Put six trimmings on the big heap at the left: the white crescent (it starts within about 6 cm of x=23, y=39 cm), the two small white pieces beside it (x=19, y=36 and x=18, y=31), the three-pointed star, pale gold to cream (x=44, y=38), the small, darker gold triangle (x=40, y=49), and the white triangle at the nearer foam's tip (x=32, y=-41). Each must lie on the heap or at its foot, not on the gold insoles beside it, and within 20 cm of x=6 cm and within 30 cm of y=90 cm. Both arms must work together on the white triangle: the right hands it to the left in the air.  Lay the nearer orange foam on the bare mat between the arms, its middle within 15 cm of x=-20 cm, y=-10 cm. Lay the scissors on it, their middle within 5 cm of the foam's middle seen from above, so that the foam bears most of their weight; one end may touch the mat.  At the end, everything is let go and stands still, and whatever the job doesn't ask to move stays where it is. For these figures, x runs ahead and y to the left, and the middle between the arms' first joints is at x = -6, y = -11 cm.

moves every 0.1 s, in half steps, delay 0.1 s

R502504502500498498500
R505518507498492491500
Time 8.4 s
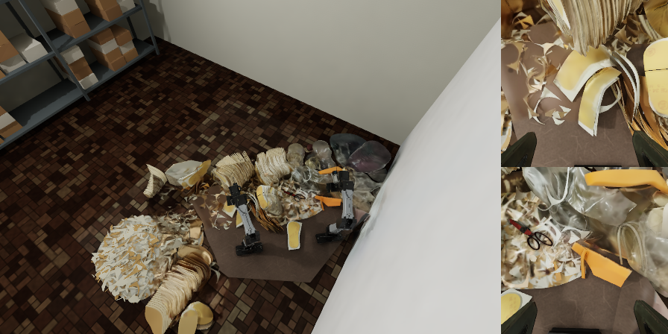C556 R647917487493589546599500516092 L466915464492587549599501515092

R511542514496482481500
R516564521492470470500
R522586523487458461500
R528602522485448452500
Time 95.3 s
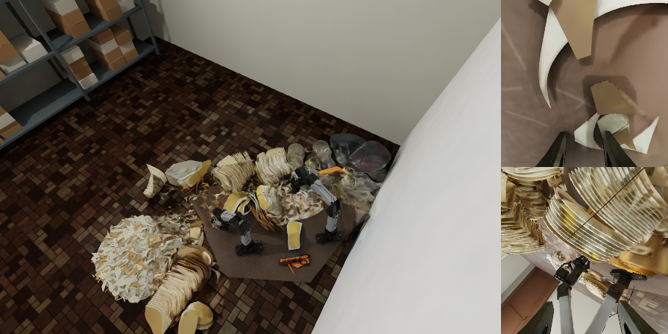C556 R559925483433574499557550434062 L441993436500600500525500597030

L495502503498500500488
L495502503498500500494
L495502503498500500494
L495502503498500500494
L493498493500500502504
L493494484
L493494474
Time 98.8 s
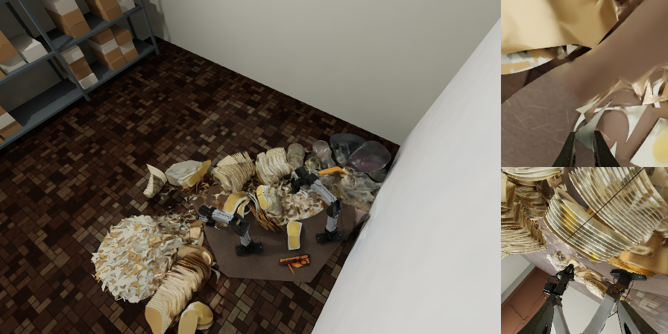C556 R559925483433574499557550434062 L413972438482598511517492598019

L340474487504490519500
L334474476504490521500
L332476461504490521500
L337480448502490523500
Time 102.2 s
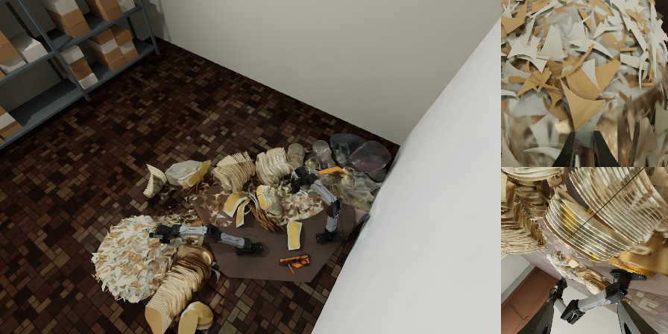C556 R559925483433574499557550434062 L327958403436577504495490599019

L498510502500500498516
L502504500500500498510
L506500501
L514488503
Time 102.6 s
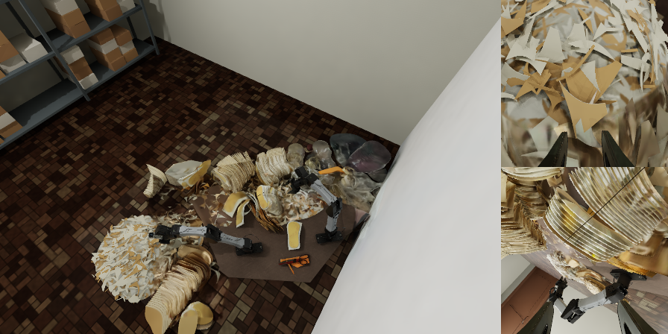C556 R559925483433574499557550434062 L326959403436576505495490599034

L520476504
L526462503
L527446505
L524444505
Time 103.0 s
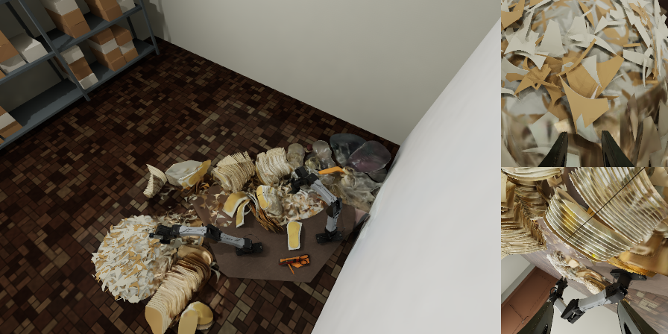C556 R559925483433574499557550434062 L328960403438578504495490599034

L515440505501500506500
L511444506500500508500
L511452506501500506500
L511458504
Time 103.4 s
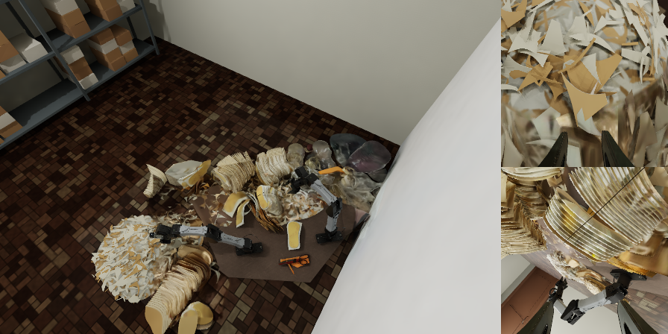C556 R559925483433574499557550434062 L329958403438578504495490599034

L511458504
L511466504
L510484502
L508508502
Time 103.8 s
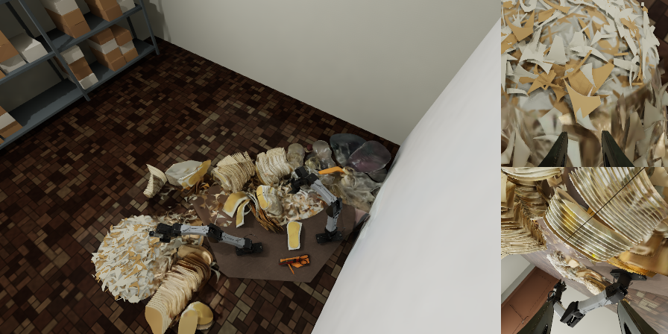C556 R559925483433574499557550434062 L329950403435575505495490599034

L506522499501498494500
L504520499
L500512500
hold
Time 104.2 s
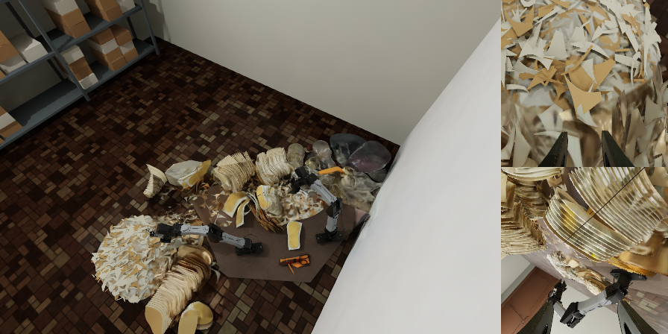C556 R559925483433574499557550434062 L330952403436577504495490599034

hold
L501504506500500498500
L511508525501502496500
L527512552503506493500
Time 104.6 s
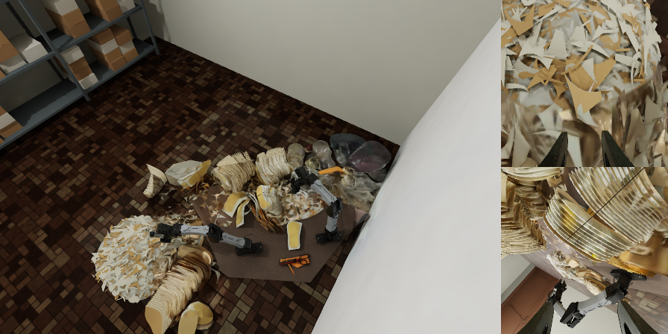C556 R559925483433574499557550434062 L331952403437577504494490599034

L549518585505508487500
L568512613507512485500
L589506627507512483500
L612510634508512479500
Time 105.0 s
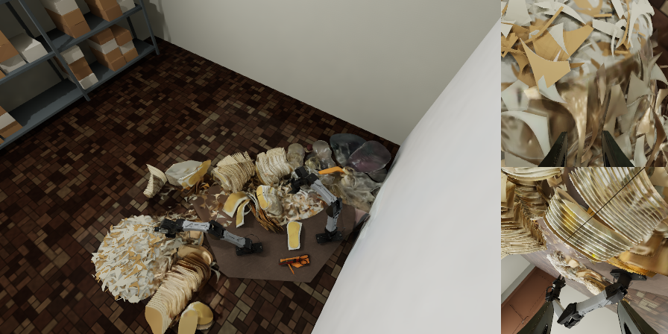C556 R559925483433574499557550434062 L339959416445583509498488599034

L635520632507510475500
L657530626505510473500
L675536616502510470500
L688538600500510469500
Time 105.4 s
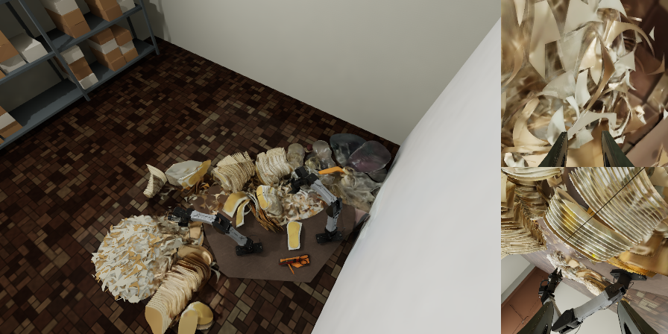C556 R559925483433574499557550434062 L359963437457589515505486599034

L698538581498508469500
L703542558494508470500
L703542536491506472500
L695544514489506473500
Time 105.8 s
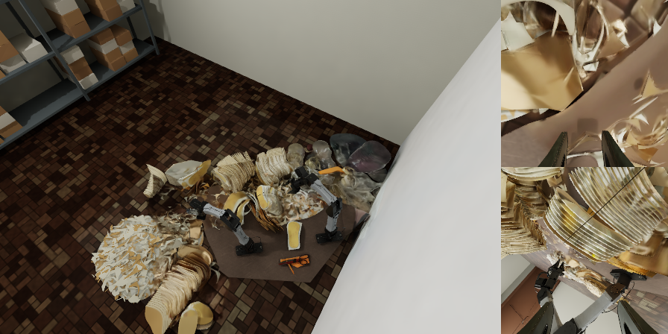C556 R559925483433574499557550434062 L398972453478596514512488599034

L683542493487504475500
L667542478486504479500
L649538470485504483500
L627534464487502485500
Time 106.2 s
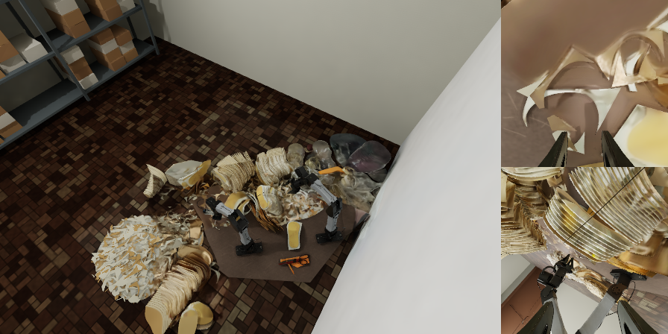C556 R559925483433574499557550434062 L429979452492599508517494598034

L601528465488500488500
L574522468489500492500
L547516477491500494500
L525508487494500497500
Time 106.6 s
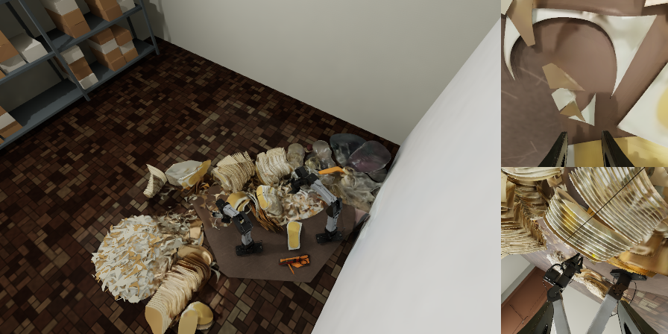C556 R559925483433574499557550434062 L444983447497600502519498598034

L511506494
L507504495
L507504495
L507504495
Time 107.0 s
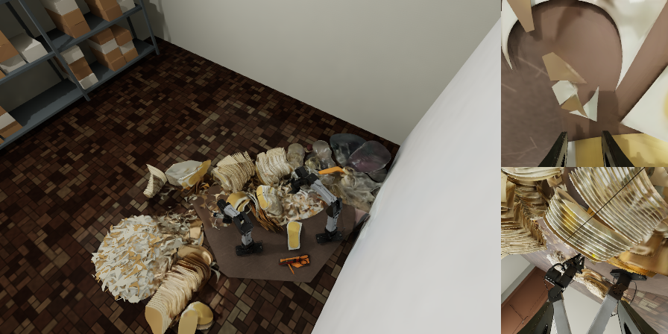C556 R559925483433574499557550434062 L447984446498600501518499598034

L505504495
L505502497
hold
hold
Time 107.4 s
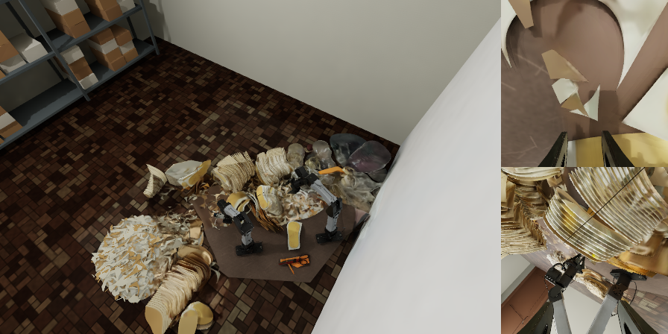C556 R559925483433574499557550434062 L447984446499600500519500598034

hold
hold
L496516501500500500521
L495528503500500500521
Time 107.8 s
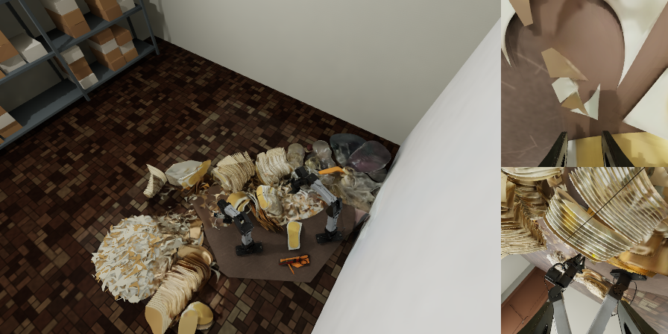C556 R559925483433574499557550434062 L448984446499600500519500598039

L495534503498500500510
L495536503502500500500
L498536500504500503500
L498528498
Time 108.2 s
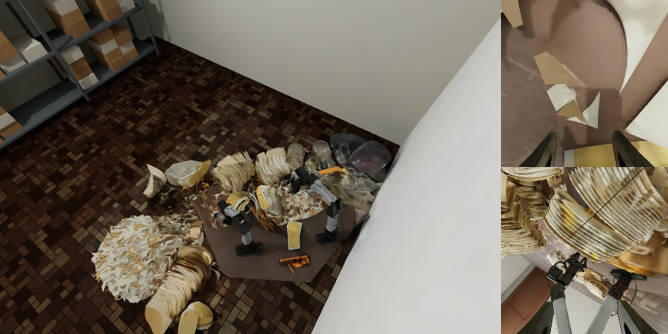C556 R559925483433574499557550434062 L447988446498600502519499598054

L498520498
L495514503
L495512503
L496512501498500500500
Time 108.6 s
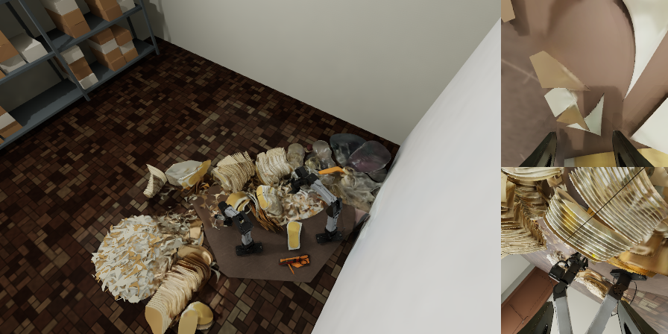C556 R559925483433574499557550434062 L448990446497600502519498598054

L496512501
L496512501
L496512501
L496510501496500497500
L498512502
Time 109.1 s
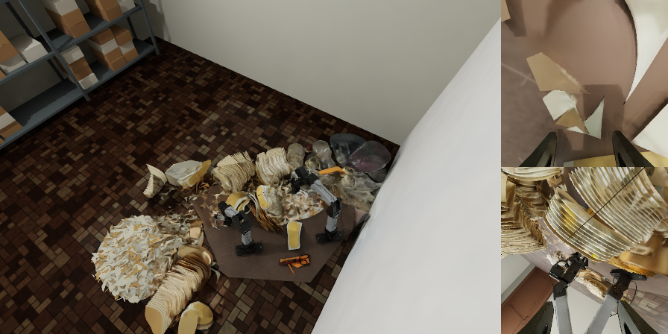C556 R559925483433574499557550434062 L448991446498600502519499598054

L495514503496500497500
L495512505
L495506505
L495506505
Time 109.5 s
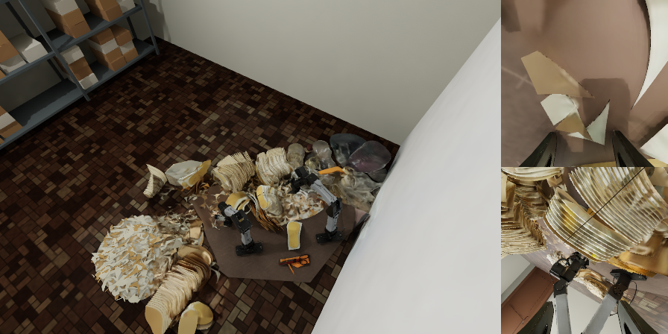C556 R559925483433574499557550434062 L448993445499600500519500598054

L495506505
L495506505
L495506505
L495506505
L495506505
L495506505
L497494504502500502500
L500484500506500503500
L498480500507500505500
L498476500509500506500
L495480505507500505500
L491486506
L493494505502500500500
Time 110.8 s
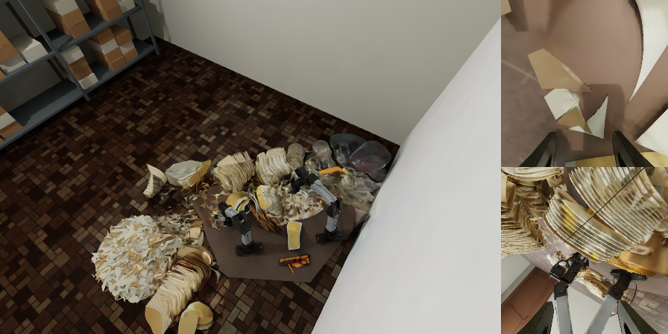C556 R559925483433574499557550434062 L448991445498600502519499598054

L493498507500500500500
L493500507
L493500507
L492496509
L492494509
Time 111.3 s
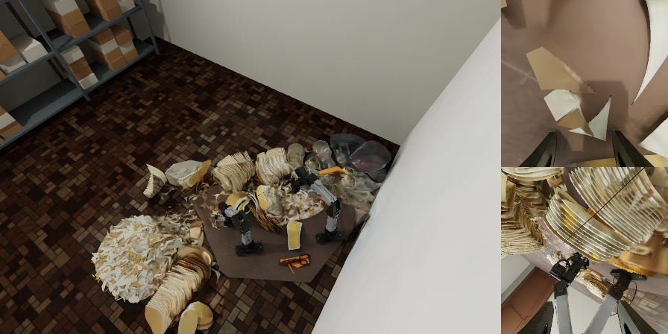C556 R559925483433574499557550434062 L448992445498600501519500598054

L492494509
L492496509502500500500
L492502509500500500500
L492506509498500500500
L492506511
L492506509
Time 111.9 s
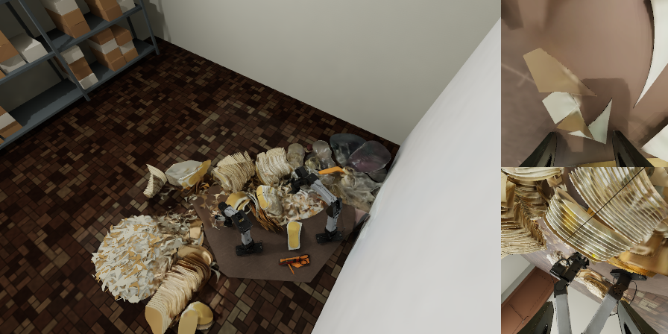C556 R559925483433574499557550434062 L448993445499600500519501598054

L495506505
L495504503
L495504503
L495506503
L497506504
L497506504
L495504503
L495506503498500498476
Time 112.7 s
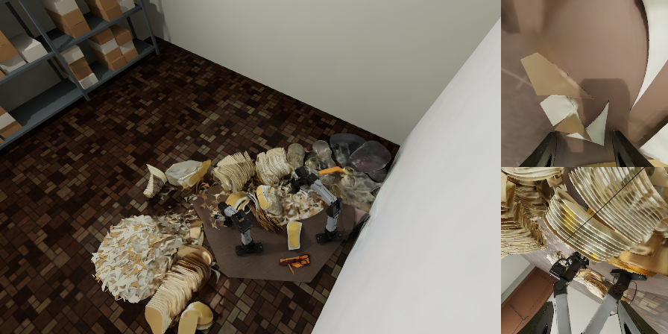C556 R559925483433574499557550434062 L448993445499600500519500598054

L495506503498500498476
L498506500498500500488
L500504498498500500494
L500504498498500500494
